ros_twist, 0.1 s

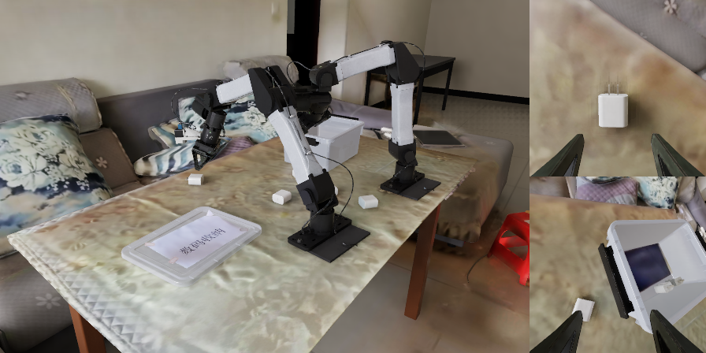R 280 -45 185, 62 -42 -66, -22 -90 37, 72. L 496 243 72, 29 21 -93, 61 -79 1, 70. Camera -533 988 553, 64 -66 -39, -71 -70 0

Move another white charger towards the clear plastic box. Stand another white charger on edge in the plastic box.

right_twist: {linear: {x: -0.034, y: 0.046, z: -0.074}, angular: {x: 0.27, y: -0.43, z: 0.01}}
right_gripper: {position: 0.072}
left_twist: {linear: {x: 0.003, y: 0.000, z: 0.002}, angular: {x: 0.00, y: 0.00, z: 0.00}}
left_gripper: {position: 0.072}
